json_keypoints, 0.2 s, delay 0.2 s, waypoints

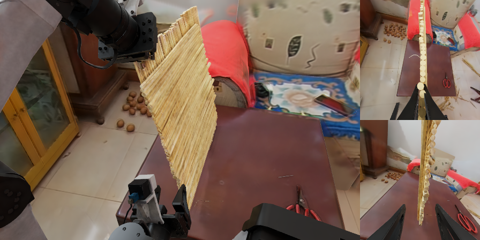R 218 -8 164, 100 -5 -4, -3 -94 33, 59. L 345 57 419, 69 -19 -70, -2 -97 24, 10. Camera -97 -87 631, 76 14 -63, 18 -98 0
{"right": {"points": [98.6, -1.8, 169.7, 219.6, 29.7, 151.3, 217.0, -45.3, 177.3]}, "left": {"points": [262.0, 79.6, 503.0, 344.4, 42.3, 422.8, 345.0, 71.2, 415.5]}}

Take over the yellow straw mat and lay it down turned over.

{"right": {"points": [98.3, -4.7, 175.6, 219.4, 29.5, 161.5, 217.1, -47.7, 184.0]}, "left": {"points": [263.4, 79.5, 503.8, 346.0, 45.6, 423.0, 346.5, 64.9, 417.8]}}
